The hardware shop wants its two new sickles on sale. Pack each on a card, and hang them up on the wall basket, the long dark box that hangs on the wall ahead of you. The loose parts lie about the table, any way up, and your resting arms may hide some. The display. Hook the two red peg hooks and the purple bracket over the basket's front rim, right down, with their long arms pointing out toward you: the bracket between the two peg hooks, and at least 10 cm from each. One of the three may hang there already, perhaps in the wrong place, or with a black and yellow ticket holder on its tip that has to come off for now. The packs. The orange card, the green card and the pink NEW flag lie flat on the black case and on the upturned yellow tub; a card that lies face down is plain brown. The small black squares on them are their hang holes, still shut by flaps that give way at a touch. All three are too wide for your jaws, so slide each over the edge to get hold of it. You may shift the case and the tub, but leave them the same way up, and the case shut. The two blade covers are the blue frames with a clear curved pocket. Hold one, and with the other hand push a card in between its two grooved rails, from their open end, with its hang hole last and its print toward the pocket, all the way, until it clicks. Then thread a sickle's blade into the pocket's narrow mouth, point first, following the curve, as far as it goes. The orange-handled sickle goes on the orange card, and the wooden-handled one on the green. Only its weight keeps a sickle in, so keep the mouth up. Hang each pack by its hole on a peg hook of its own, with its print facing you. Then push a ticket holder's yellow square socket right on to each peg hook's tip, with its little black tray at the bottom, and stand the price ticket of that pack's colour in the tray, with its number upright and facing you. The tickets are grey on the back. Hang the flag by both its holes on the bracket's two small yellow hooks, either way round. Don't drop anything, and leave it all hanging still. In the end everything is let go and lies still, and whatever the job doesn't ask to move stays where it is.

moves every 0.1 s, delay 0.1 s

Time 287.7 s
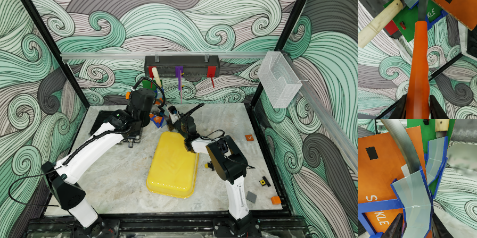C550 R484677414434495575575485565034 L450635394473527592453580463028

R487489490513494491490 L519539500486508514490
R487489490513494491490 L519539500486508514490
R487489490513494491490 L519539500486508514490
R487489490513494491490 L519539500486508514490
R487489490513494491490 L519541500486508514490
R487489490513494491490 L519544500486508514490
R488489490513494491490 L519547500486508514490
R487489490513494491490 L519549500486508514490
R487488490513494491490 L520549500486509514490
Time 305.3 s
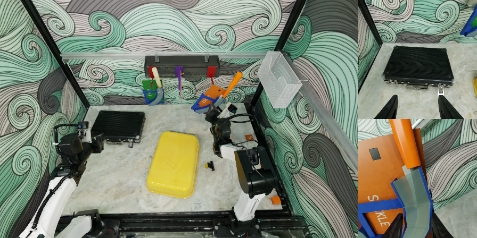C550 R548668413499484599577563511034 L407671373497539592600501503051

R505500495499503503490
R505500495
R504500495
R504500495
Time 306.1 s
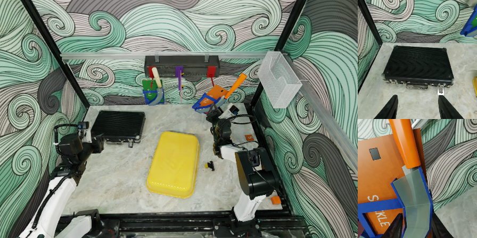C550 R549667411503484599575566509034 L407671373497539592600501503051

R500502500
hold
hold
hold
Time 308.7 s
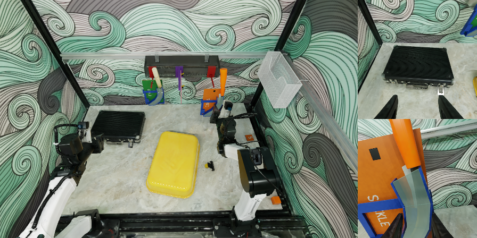C550 R554667413494485599599515508034 L407671373497539592600501503051

hold
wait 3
R500500503
R500499506
R500499507
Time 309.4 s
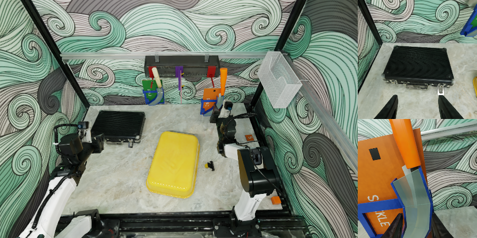C550 R553666414494484599599515509034 L407671373497539592600501503051

R500501508
R501503508
R501504508
R501505505
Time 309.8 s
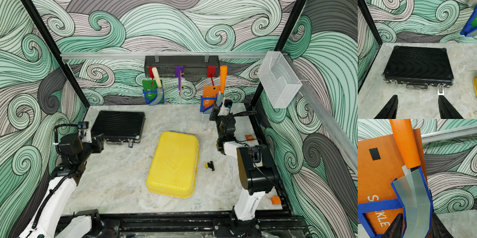C550 R553665416494483598599515509034 L407671373497539592600501503051

R500506502
R500507501497500499490
R500507500497500499490
R500507500497500499490
R500507500497500500490
R500507500
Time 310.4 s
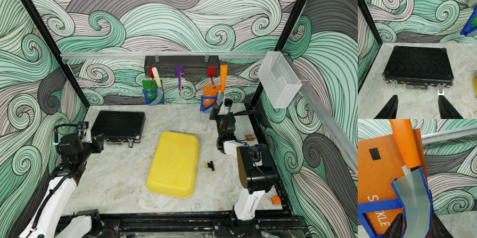C550 R553665417494483598599515508034 L407671373497539592600501503051

R500505500
R500504500
R500502500
hold
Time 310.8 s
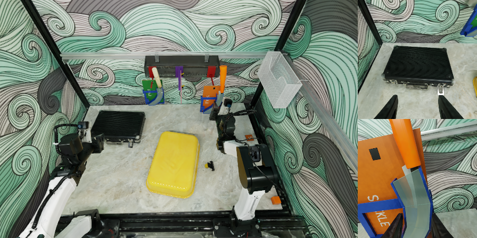C550 R553666417494485599599515508034 L407671373497539592600501503051

hold
R500500501
R500500502
R500500503
R500500504
R500498505
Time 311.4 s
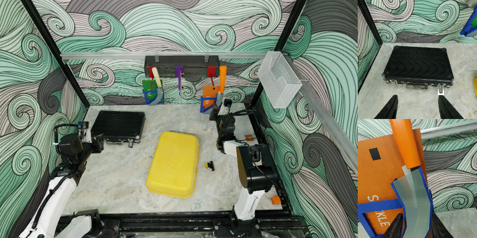C550 R553667418494486599599515508034 L407671373497539592600501503051

R500497505
R500497505
R500499506
R501500506
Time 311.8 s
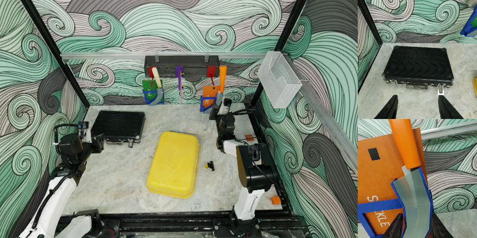C550 R553665418494484599599515508034 L407671373497539592600501503051

R501502507
R501505508
R500500500500500500490
R500500500
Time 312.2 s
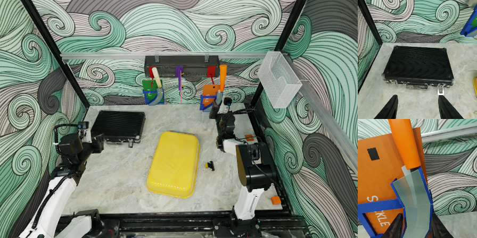C550 R553665420494483598599515509034 L407671373497539592600501503051

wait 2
R500502495
R500503492
R500504489
R499503487499500500490
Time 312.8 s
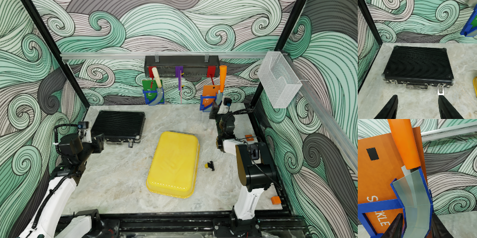C550 R553667419494484599599515509034 L407671373497539592600501503051

R498498487
R498493486
R499489485502500500490
R500488485
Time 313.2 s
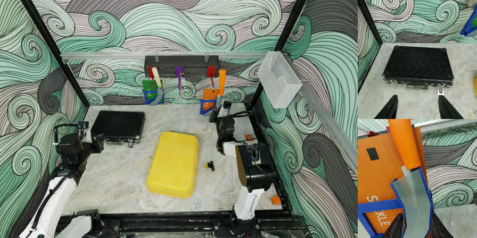C550 R554671416494488599599514508034 L407671373497539592600501503051

R499486488503500500490
R499487491503500500490
R499488493503500500490
R499489494
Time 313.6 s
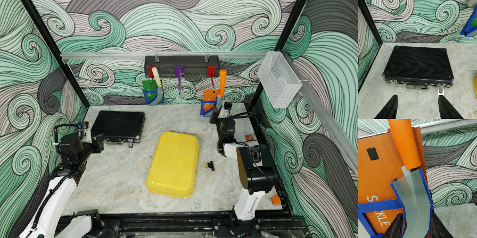C550 R554670415494488599599514508034 L407671373497539592600501503051

R498489494
R498489494
R499490494
R500492496
R499496498
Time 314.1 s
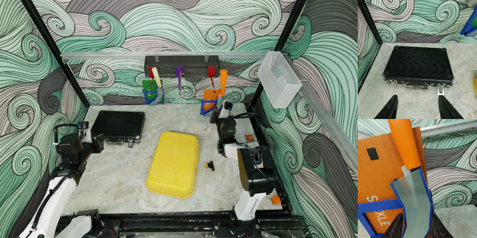C550 R554668414494486599599514508034 L407671373497539592600501503051

hold
hold
hold
hold
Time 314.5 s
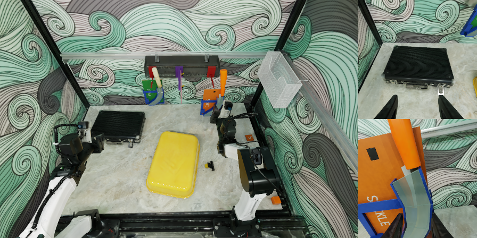C550 R553667414493486599599514509034 L407671373497539592600501503051

hold
hold
hold
hold
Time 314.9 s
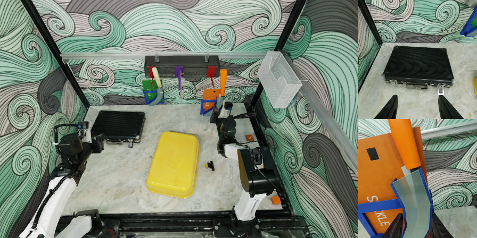C550 R553667413493485599599514509034 L407671373497539592600501503051

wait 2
R501501503
R502501506498500500490
R503500508
R503500511497501500490
R502499513497501500490
R501500513496501500490
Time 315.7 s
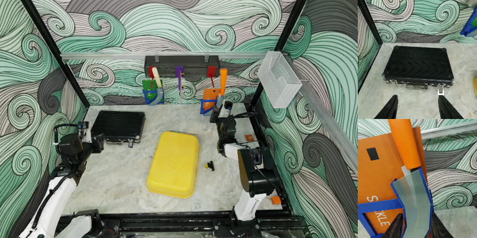C550 R553665414493485599599514509034 L407671373497539592600501503051

R502504511496500500490
R502508509496500500490
R502508508496500500490
R501507507497500500490
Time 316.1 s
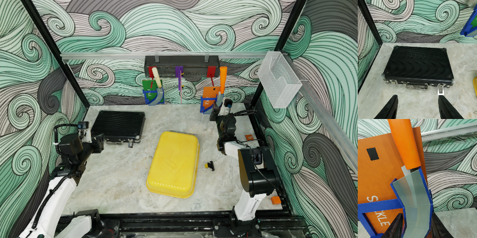C550 R553665415493486599599514509034 L407671373497539592600501503051

R502507507497501500490
R502506507
R502506506
R501507505
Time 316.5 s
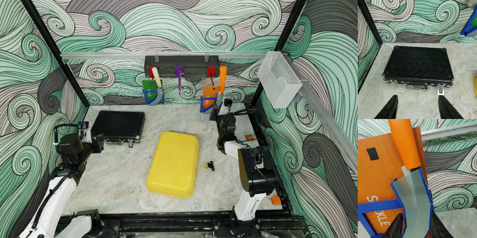C550 R553665417493487599599514509034 L407671373497539592600501503051

R501506502
R501503501
hold
R501498500
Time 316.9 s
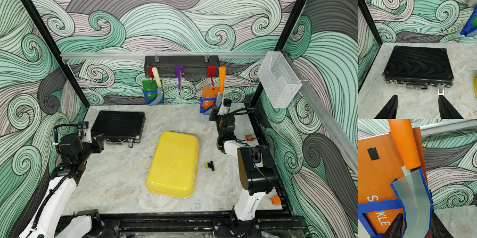C550 R553667417493489599599514508034 L407671373497539592600501503051

R501498500
R501498500
R501498500
R501498500
R501498500
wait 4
R501499501
R501499502
R500499503
R499500504
R499501504
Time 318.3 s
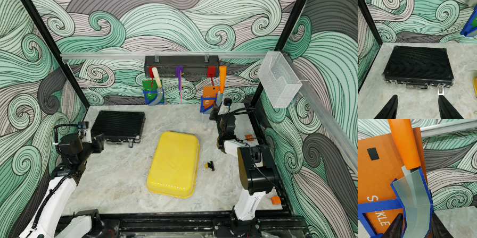C550 R553666418494488599599514508034 L407671373497539592600501503051

R499502504
R499502504
R500502504
R500502504
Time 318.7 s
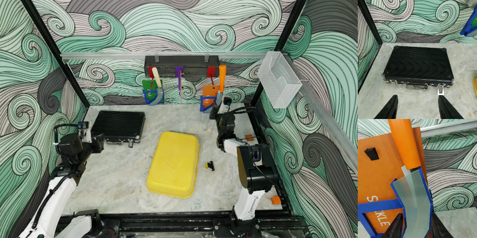C550 R553666419494488599599514508034 L407671373497539592600501503051

R500503504
R499503505
R499504506
R499503507
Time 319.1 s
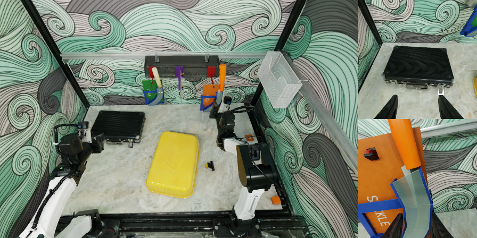C550 R554666420494487599599514508034 L407671373497539592600501503051

R499504507
R499505508
R498506509
R498507507
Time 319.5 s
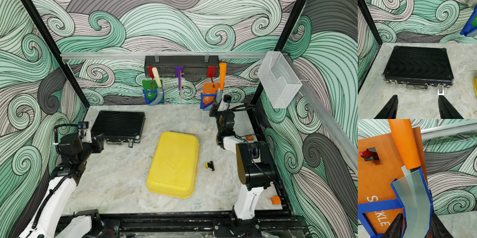C550 R554665423494486599599514508034 L407671373497539592600501503051

R498507507498498500490
R498508507499498500490
R498507509
R498506509
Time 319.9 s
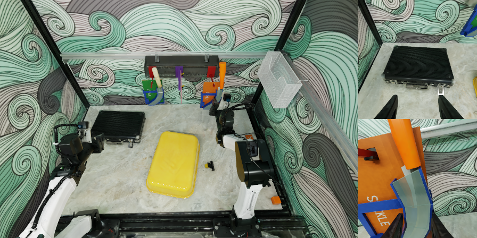C550 R554666425495486599599514507034 L407671373497539592600501503051

R497503509501499500490
R497501509
R497502509502498500490
R497502508
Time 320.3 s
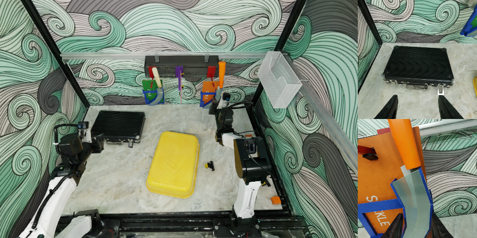C550 R554667428495486599599514507034 L407671373497539592600501503051

R497502508
R497501508502498500490
R496501509
R496501509
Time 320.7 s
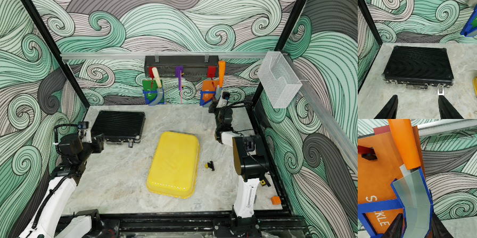C550 R554667432495484599599514507034 L407671373497539592600501503051

R497501506
R497501503
R497502500
R497502500
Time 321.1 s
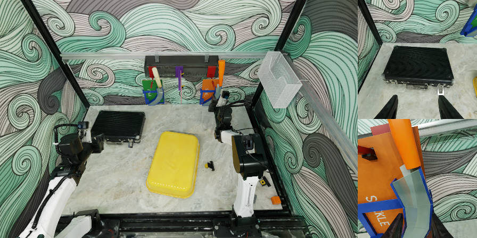C550 R554667433495484599599514507034 L407671373497539592600501503051

R496502500
R496502500
R497502500
R497502500
R498501500
hold
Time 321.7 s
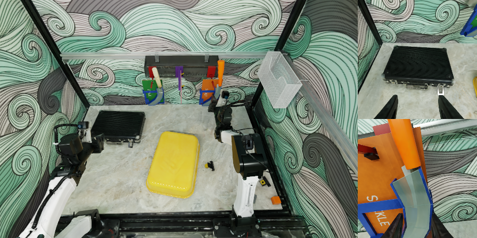C550 R554667433494483598599514509034 L407671373497539592600501503051

hold
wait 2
R500502503502500500490
R500504506504500500490
R500504505504500500490
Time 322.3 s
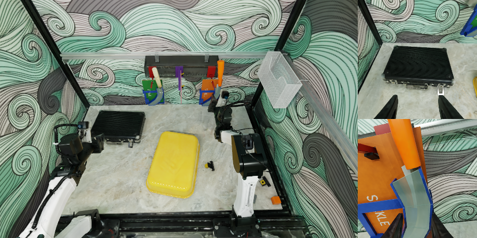C550 R553668434493482598599514509034 L407671373497539592600501503051

R501502503
R501502501500501500514
R500502501500501500514
R501502501499501500513
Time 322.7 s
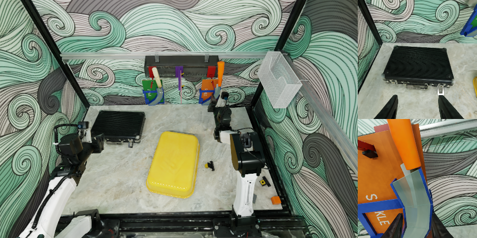C550 R553667434493478597599514510040 L407671373497539592600501503051

R501507501
R501512501495501500500
R500512501495500500500
R499514484496500499500
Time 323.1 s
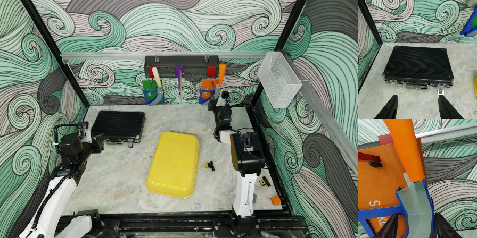C550 R553666434493476597598514510047 L407671373497539592600501503051

R498516467496500499500
R498518452495496496500
R499502446498492494500
R496492449499483488500
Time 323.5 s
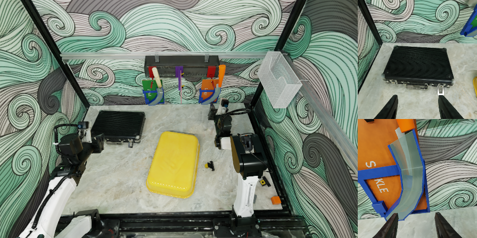C550 R554679423491489599599513510047 L407671373497539592600501503051

R493496453497476482500
R490508456493471478500
R483522455489467476500
R478531453485465475500
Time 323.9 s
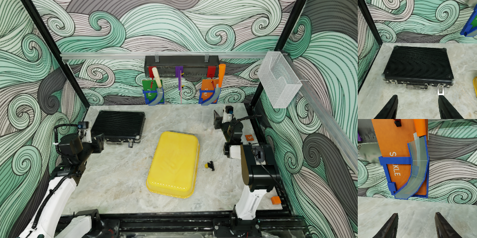C550 R556678411470497595595498530047 L407671373497539592600501503051

R477535450484463475500
R477537447483463475500
R478540445482463476500
R479541443481463477500
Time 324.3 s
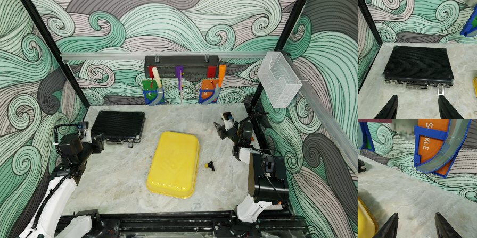C550 R554686400445522580579483559047 L407671373497539592600501503051

R480538443482463477500
R481536440482463478500
R481535437482463478500
R483536434481464479500
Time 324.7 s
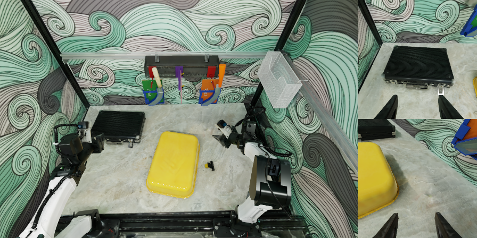C550 R550694389432549555551478583047 L407671373497539592600501503051

R485540432479464480500
R487544431477465479500
R488543431477466478500
R489538431478466477500
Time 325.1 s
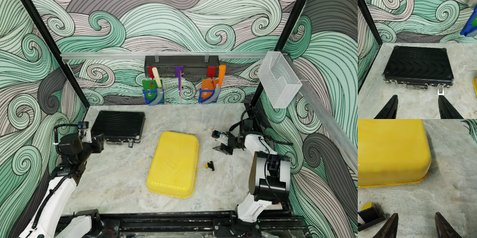C550 R547705376433571524518484597047 L407671373497539592600501503051

R492535432478466477500
R497524448483476484500
R501513463487485491500
R502505475491493496500
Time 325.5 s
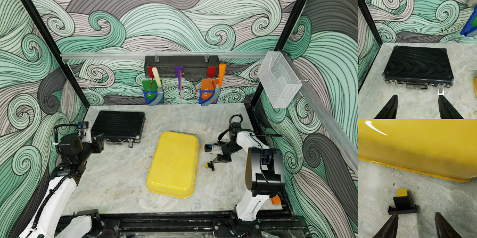C550 R544713364445584498490496599047 L407671373497539592600501503051

R501501481493496498500
R499501483493497500500
R498500484494498501500
R498500486494498501500
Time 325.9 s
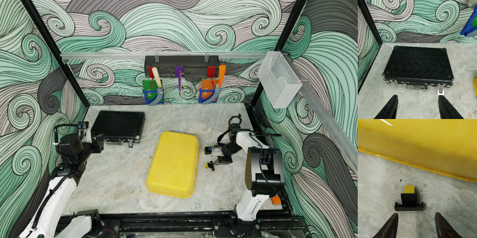C550 R544713362447585495487499599047 L407671373497539592600501503051

R498500489495499501500
R498500493497500501500
R499500496
hold
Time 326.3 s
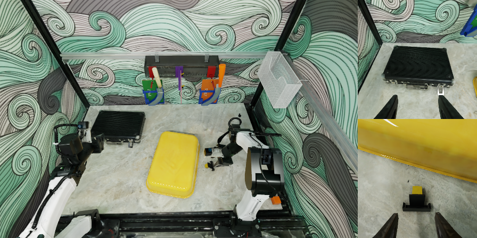C550 R544713360447584491486502599047 L407671373497539592600501503051

hold
hold
hold
hold
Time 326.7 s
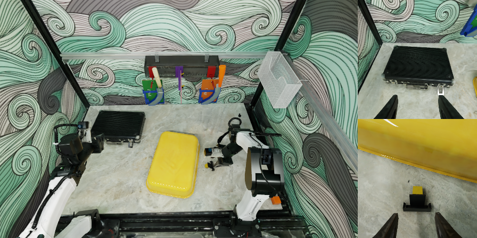C550 R544713360447584491486502599047 L407671373497539592600501503051

hold
hold
R499499502
R496506502502501501500
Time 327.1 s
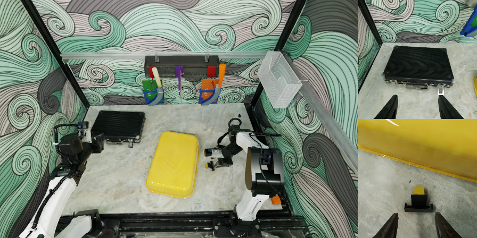C550 R544714359447584490486503599047 L407671373497539592600501503051

R494512503502502501500
R494513503503503502500
R493511507503502501500
R493509508503501501500
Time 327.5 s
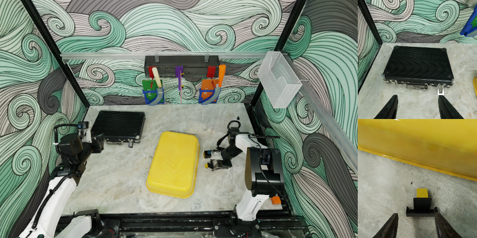C550 R543717358446584491488503599047 L407671373497539592600501503051

R493508508503501501500
R494509505
R494510504
R494510504
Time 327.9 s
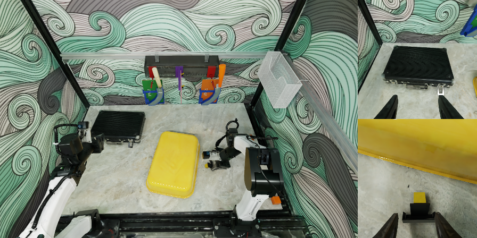C550 R542719359446584493489501599047 L407671373497539592600501503051

R493511504
R494509504
R496507504
R498504504
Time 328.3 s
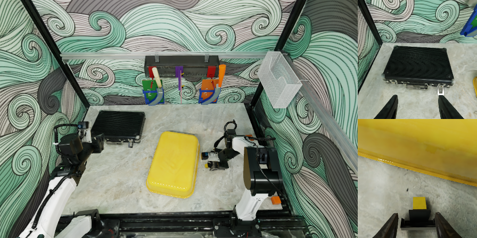C550 R540721359446584494489500599047 L407671373497539592600501503051

R498504503
R498504502
R498504502
R498503501
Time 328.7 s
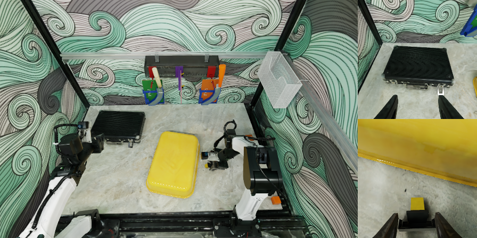C550 R540722360446584494489500599047 L407671373497539592600501503051

R499501501
hold
hold
hold
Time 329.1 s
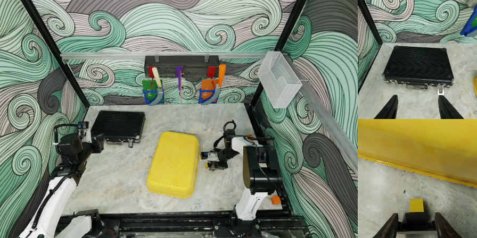C550 R540722360445583494489500599047 L407671373497539592600501503051

hold
hold
hold
hold
